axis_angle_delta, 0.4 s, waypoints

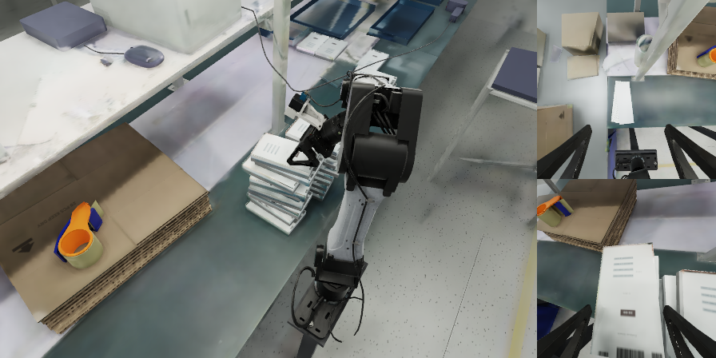R 222 -531 231, 64 27 -72, 20 -96 -18, 95. L 275 357 423, 50 -2 -87, -2 -100 1, 95. Camera -44 -4 834, 35 -53 -77, -82 -57 1

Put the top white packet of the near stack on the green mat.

right position: 0.4 0.5 -1.0; rotation: -0.97 -0.25 -0.05 7.3
